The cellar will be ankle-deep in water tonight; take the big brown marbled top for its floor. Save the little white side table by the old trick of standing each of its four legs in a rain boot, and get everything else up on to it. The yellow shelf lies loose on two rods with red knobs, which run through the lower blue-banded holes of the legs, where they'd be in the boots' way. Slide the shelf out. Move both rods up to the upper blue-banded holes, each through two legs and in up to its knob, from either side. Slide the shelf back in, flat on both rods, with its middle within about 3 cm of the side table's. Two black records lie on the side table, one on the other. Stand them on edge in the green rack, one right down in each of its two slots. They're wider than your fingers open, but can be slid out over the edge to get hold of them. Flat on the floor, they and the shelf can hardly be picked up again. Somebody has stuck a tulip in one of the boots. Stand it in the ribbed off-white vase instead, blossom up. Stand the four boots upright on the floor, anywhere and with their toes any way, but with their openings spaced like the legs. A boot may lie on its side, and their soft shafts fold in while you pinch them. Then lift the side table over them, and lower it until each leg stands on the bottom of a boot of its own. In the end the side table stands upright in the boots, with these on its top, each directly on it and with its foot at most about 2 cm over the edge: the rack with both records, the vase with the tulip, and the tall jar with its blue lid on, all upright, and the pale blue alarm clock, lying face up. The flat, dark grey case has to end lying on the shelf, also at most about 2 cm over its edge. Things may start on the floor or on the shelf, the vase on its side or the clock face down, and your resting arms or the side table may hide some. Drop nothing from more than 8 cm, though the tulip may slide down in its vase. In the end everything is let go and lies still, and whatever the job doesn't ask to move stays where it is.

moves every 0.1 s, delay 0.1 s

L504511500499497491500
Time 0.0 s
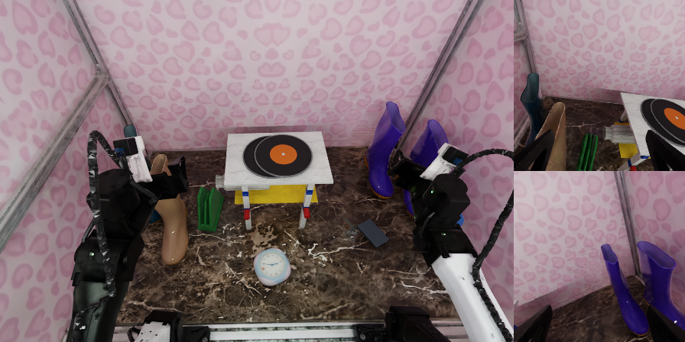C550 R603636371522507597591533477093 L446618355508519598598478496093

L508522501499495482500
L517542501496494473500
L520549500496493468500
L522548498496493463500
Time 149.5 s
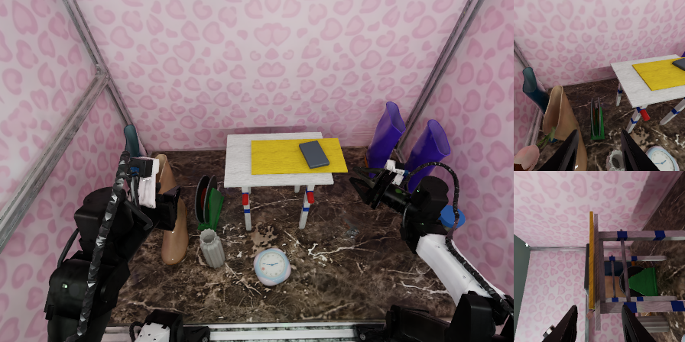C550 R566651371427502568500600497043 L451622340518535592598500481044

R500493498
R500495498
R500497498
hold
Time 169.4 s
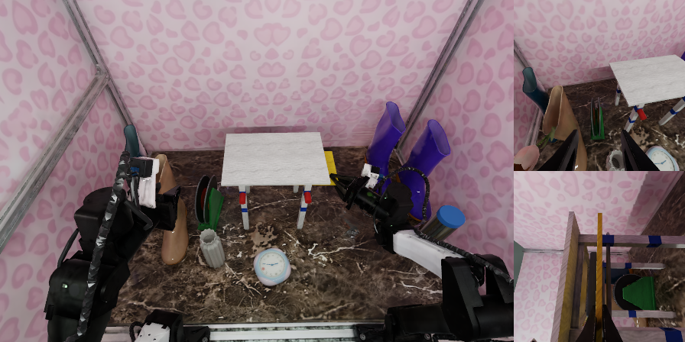C550 R554662378429500571500600501005 L451622340518535592598500481044

R491501503499501501495
R493501503
R496501503
R497501503
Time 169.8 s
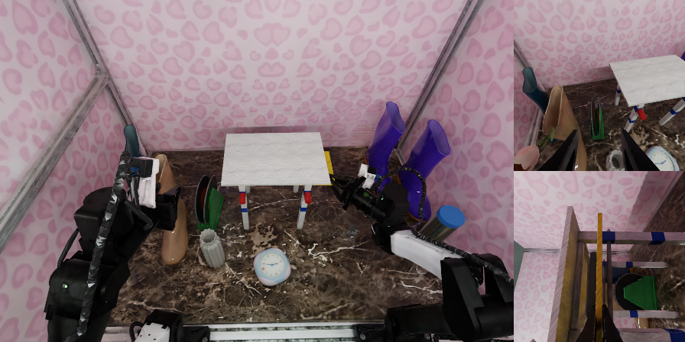C550 R552662378429500571500600500005 L451622340518535592598500481044

R498501503
R498501503
R498501503
R498501503
R499501503
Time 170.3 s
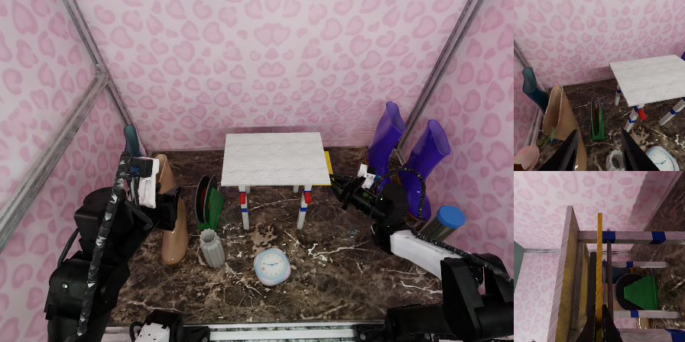C550 R551662378429500571500600500005 L451622340518535592598500481044

R500500503
R500499503
R500497502
R500497502
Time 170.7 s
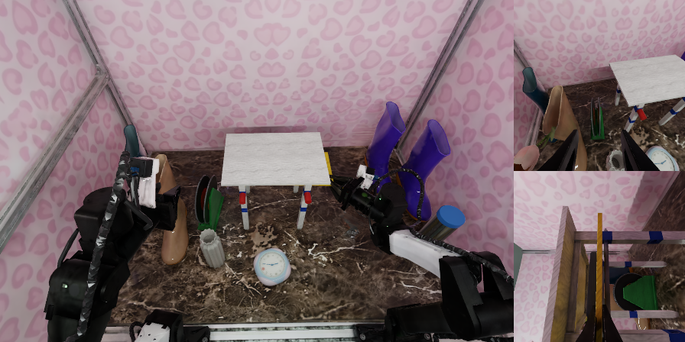C550 R551663378429501571500600499005 L451622340518535592598500481044

R500496501
R500497501
hold
hold
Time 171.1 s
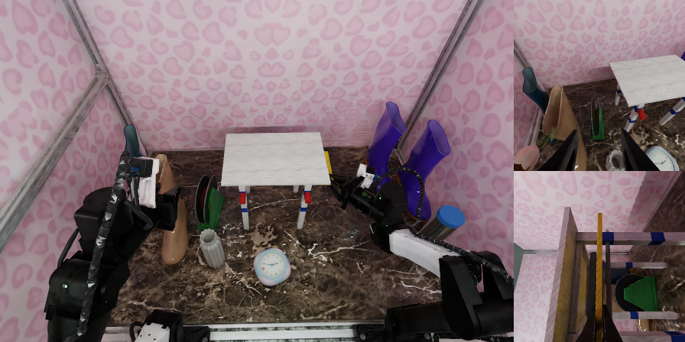C550 R551663379430500571500600500005 L451622340518535592598500481044

hold
R503499499500499500495
R506499499500498500495
R509498498
R511498498501497500495
R512498498
R511498499501497500495
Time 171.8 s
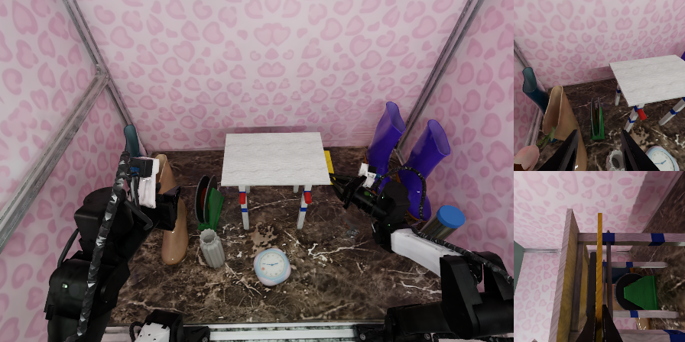C550 R553662379429500570500600500005 L451622340518535592598500481044

R505499498
R499499498
R498501498
R499502499
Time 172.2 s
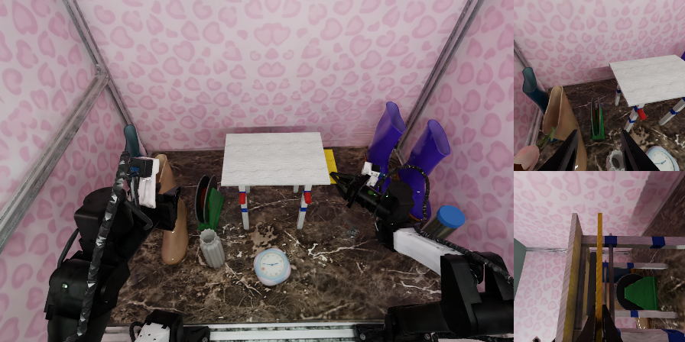C550 R555661379428499570499600501005 L451622340518535592598500481044

R501502499
R500502499
R500502499
R501502499
R501502499
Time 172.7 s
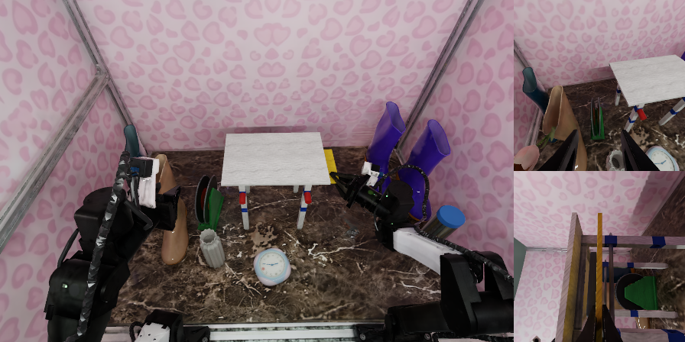C550 R555661379428499569499600501005 L451622340518535592598500481044

hold
hold
hold
hold
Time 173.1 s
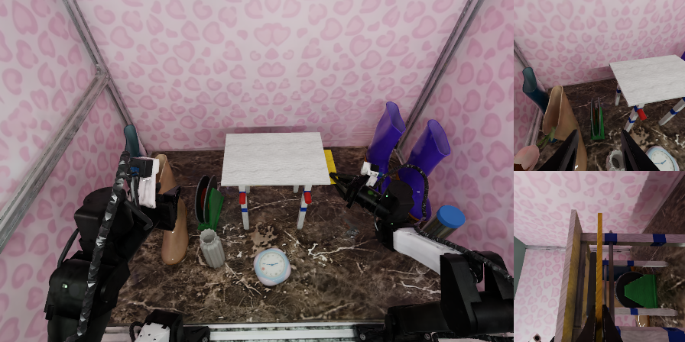C550 R554661379427499568499600501005 L451622340518535592598500481044

hold
R500502502499501500495
R499504503
R499503503
R500502503
R501499502
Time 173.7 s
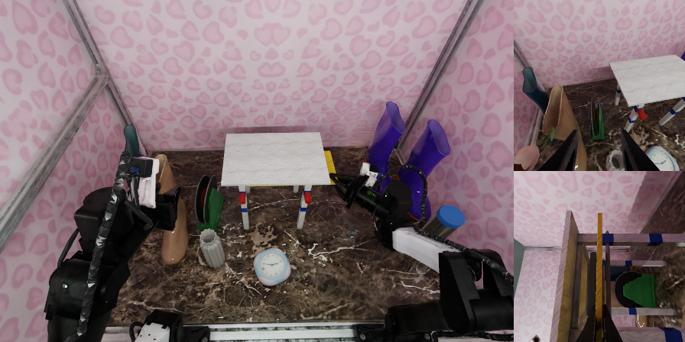C550 R554663379427500568499600500005 L451622340518535592598500481044

R501498502
R501498502
R501498502
R501498502
R501498501
R501498501
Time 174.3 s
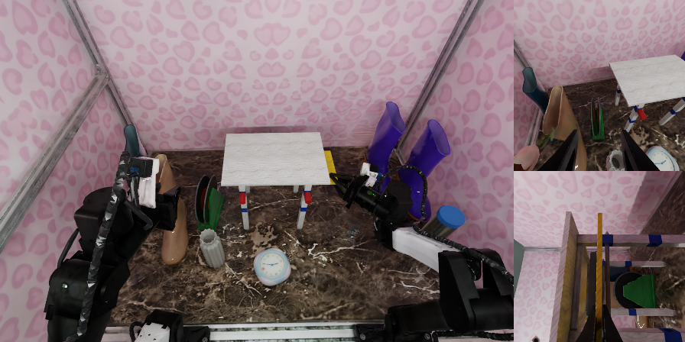C550 R554663379427500569499600500005 L451622340518535592598500481044

hold
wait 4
R497500500500501500495
R495499500
R494499500
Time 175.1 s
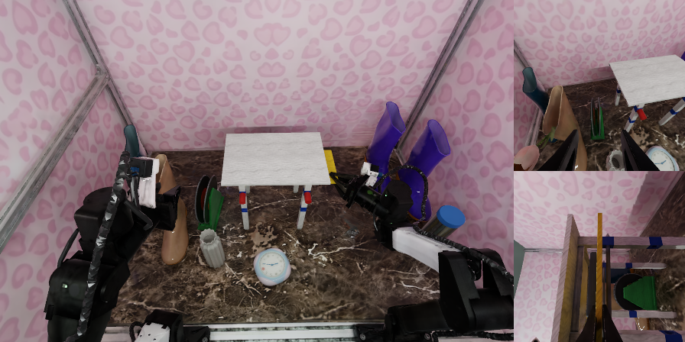C550 R555662380428499570499600500005 L451622340518535592598500481044

R491500499
R490499499
R490500499
R493500499
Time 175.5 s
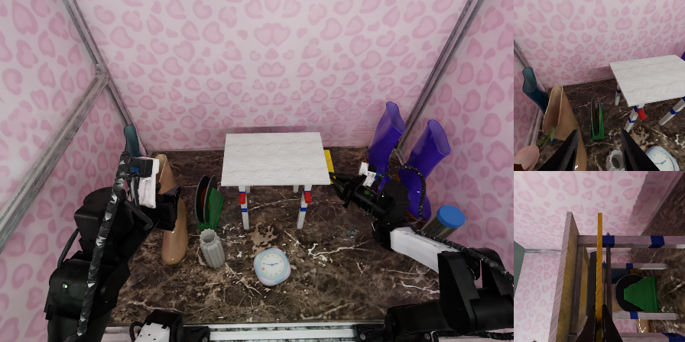C550 R553662380429499570499600500005 L451622340518535592598500481044

R494500498
R495500498
R495500498
R495500498
R495500498
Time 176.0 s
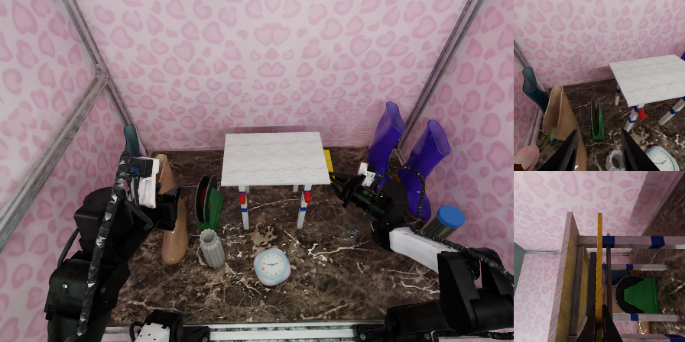C550 R552662380430499571499600500005 L451622340518535592598500481044

R495500498
R496500498
R497500498
R498500498
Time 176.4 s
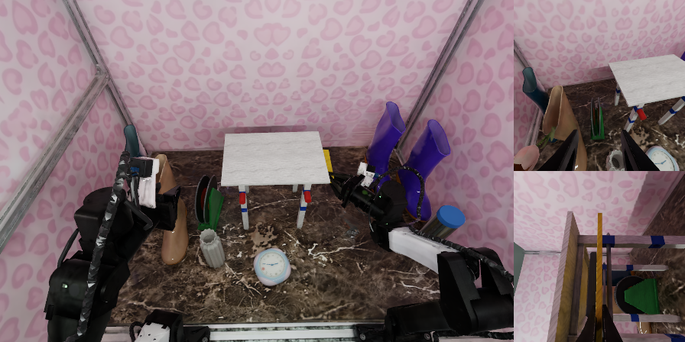C550 R552662380430499571499600500005 L451622340518535592598500481044

R498500498
R498500498
R498500498
R498501498
R498501498
R498501498
R498501498
R498501498
R499501498
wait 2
R503501498500497499495
R506502498500495499495
R509502499500495499495
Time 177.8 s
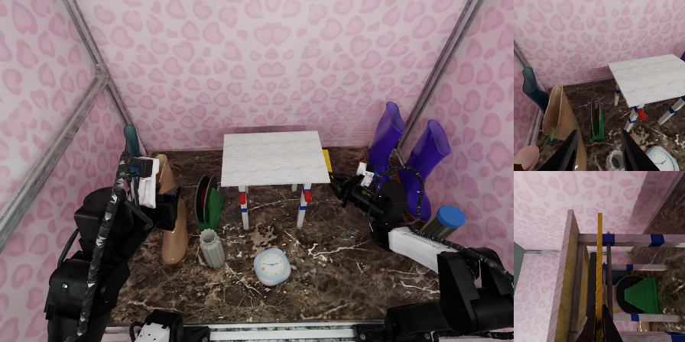C550 R551662380429499570499600500005 L451622340518535592598500481044

R512501501500495499495
R513501505499497499495
R513502508499497499495
R507503507
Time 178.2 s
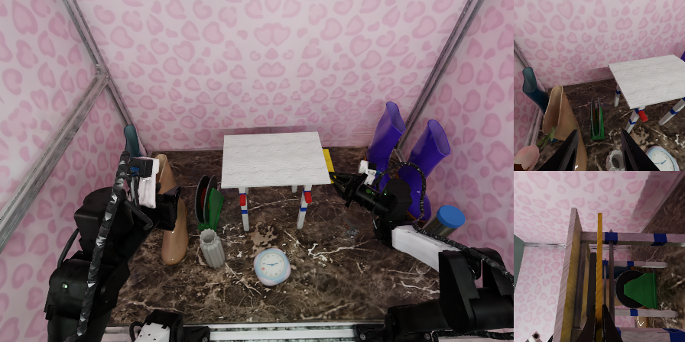C550 R553661379425499566500600502005 L451622340518535592598500481044

R503505507
R504505506498502500495
R506505507498503500495
R507505507498503500495
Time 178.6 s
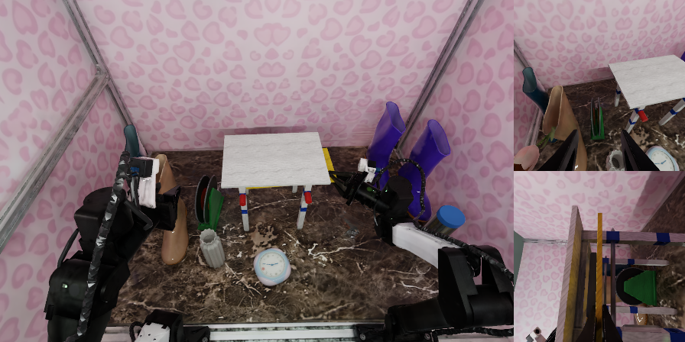C550 R553661380423499563501600502005 L451622340518535592598500481044

R507505507498503500495
R507505507498503500495
R507505507498503500495
R507505507498504500495
R505504505498503500495
R505502505499503500495
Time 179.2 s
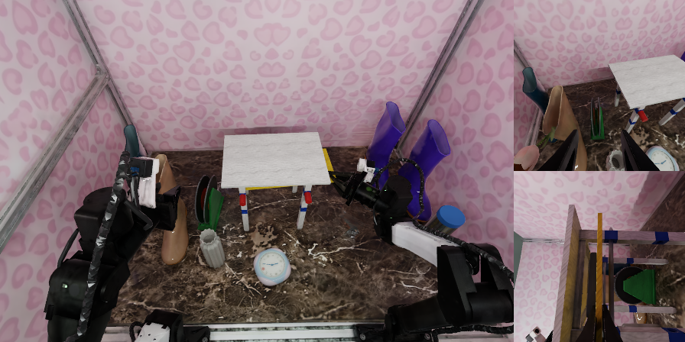C550 R552661380422500563501600501005 L451622340518535592598500481044

R505501504499503500495
R504500504500503500495
R503500503
R502499502
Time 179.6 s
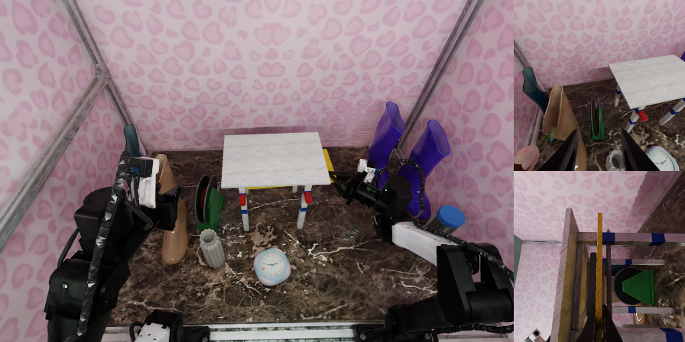C550 R553662380423500564501600500005 L451622340518535592598500481044

R502499501
hold
hold
hold
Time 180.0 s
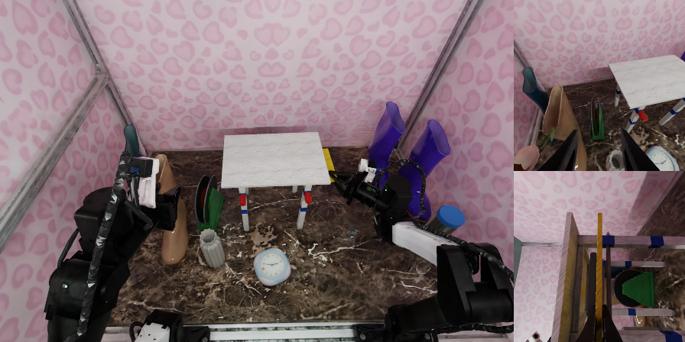C550 R554662381424500565501600500005 L451622340518535592598500481044

hold
hold
R499499499500501500495
R499498497500502501495
R499498497
R500499498
R501499498
R501499498
R502499498
R501499499
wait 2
